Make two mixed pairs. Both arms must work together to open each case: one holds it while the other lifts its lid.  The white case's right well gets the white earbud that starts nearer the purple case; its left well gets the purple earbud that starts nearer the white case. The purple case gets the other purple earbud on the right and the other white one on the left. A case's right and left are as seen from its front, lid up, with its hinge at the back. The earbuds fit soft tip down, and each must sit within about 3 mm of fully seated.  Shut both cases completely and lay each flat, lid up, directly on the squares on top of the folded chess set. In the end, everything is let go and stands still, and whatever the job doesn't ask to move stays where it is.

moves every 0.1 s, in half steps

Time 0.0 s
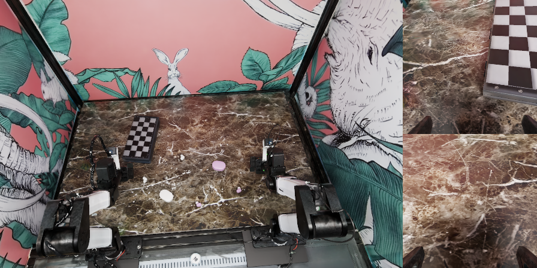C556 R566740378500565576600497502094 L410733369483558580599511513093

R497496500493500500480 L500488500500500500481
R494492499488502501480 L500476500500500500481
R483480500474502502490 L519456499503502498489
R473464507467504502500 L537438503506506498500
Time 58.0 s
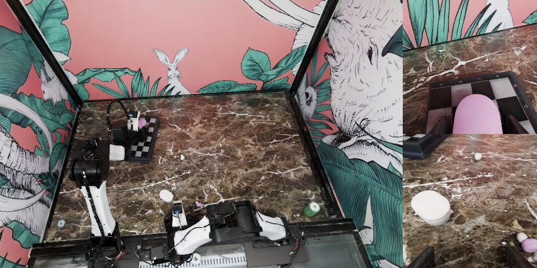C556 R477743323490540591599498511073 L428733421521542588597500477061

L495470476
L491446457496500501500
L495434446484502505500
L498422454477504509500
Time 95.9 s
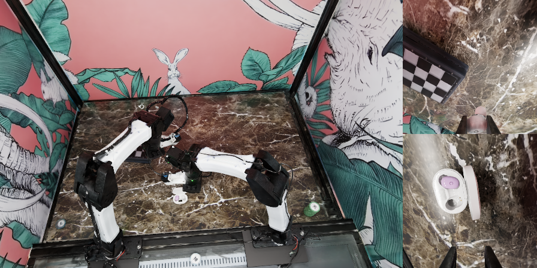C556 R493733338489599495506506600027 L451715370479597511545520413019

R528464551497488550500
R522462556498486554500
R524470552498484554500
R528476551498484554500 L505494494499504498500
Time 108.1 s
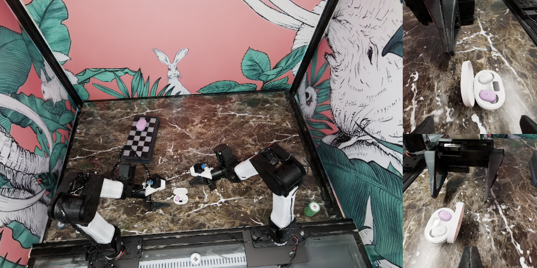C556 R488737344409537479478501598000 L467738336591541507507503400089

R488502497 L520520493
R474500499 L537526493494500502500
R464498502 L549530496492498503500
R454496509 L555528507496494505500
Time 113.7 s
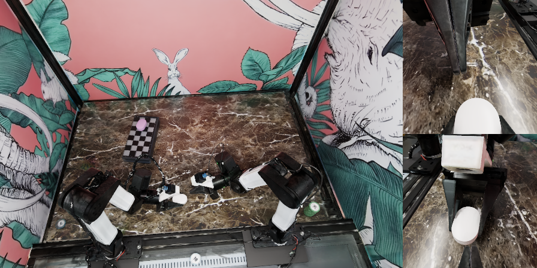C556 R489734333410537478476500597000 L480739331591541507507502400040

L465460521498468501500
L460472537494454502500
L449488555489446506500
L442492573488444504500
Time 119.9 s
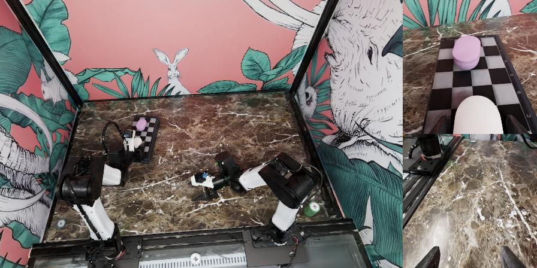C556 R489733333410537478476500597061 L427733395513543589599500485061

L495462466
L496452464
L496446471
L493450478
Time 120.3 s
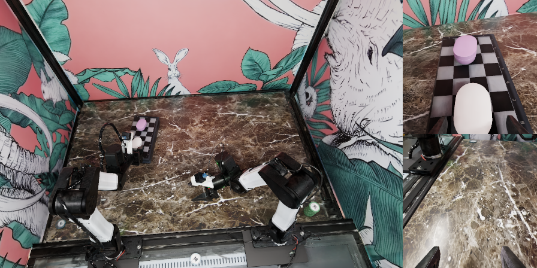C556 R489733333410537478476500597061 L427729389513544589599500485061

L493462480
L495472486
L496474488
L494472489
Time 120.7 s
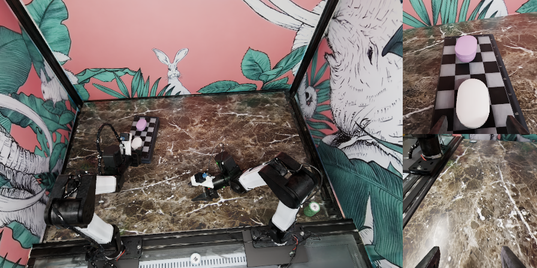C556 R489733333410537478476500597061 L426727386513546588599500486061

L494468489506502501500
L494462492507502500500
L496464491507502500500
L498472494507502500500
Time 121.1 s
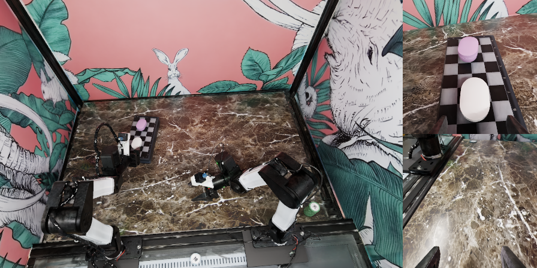C556 R489733333410537478476500597061 L425724385512546588599500487061

L501478494507504500500
L502480499507504500500
L500478500507504500500
L500476503509504498500
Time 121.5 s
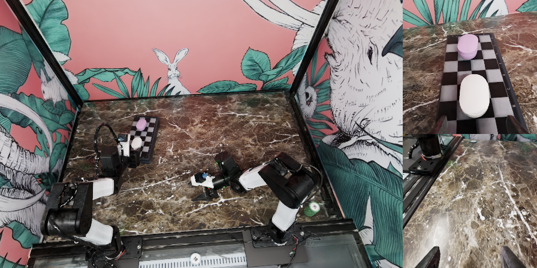C556 R489733333410537478476500597061 L425725384512547588599500486061

L501474504509502498500
L502476503509502498500
L502482503507502500500
L502490503
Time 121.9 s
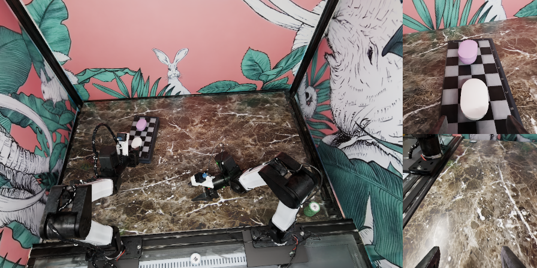C556 R489733333410537478476500597061 L425722384513544589599500486061

L502494503
L500496503
hold
hold
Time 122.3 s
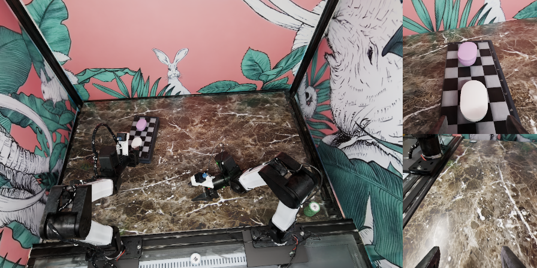C556 R489733333410537478476500597061 L425722384513543589599500485061

hold
hold
hold
hold
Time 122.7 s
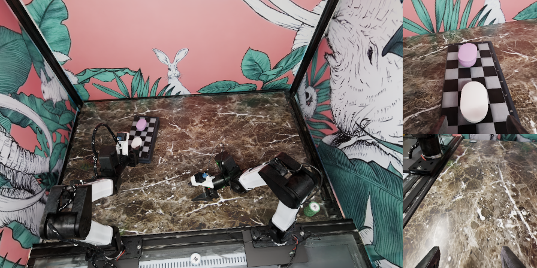C556 R489733333410537478476500597061 L425721384513542590599500485061

hold
hold
hold
hold
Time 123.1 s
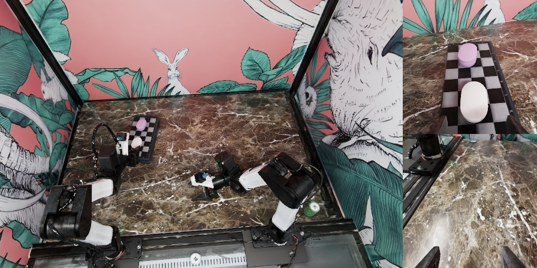C556 R489733333410537478476500597061 L425721384513542590599500485061

hold
hold
hold
hold
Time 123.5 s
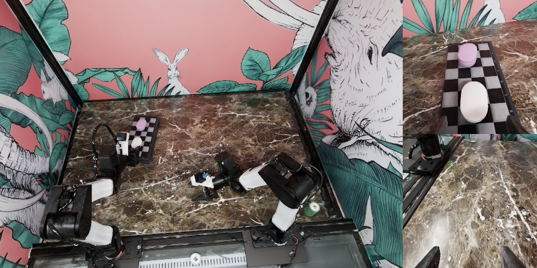C556 R489733333410537478476500597061 L425721384513542590599500485061

hold
hold
hold
hold
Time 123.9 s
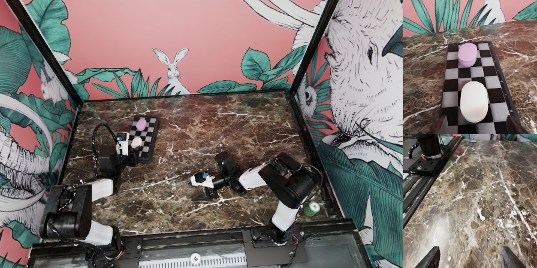C556 R489733333410537478476500597061 L425721384513543590599500485061

done
